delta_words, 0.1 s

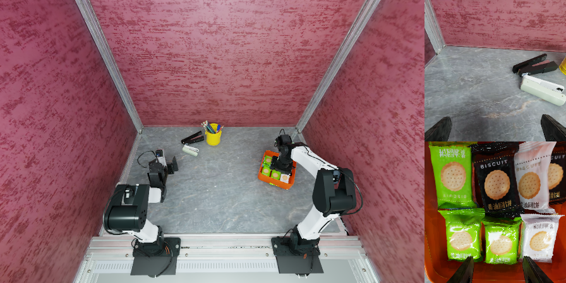R 363 813 481, 7 98 16, 93 0 -38, 50. L -244 778 526, -6 28 96, 100 -5 7, 92. Camera 893, 1 77 64, 100 -1 0

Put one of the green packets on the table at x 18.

R right 1 up 2 near 3 tipnear 1 cw 1 close 1
